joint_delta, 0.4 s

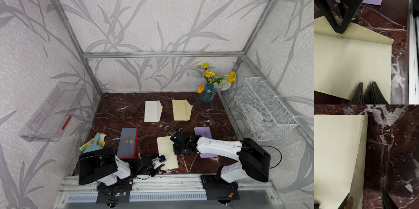R joints 55 85 44 -33 6 45, 183 -76 38, 25 18 -95, 18 -97 -14, 42. L joints -70 85 4 48 0 1, 100 25 15, 27 -79 -55, -94 -33 0, 14. Camera -120 60 886, 63 -1 -78, -2 -100 0

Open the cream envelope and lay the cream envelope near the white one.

R501407382650527521479 L498507495448501502499
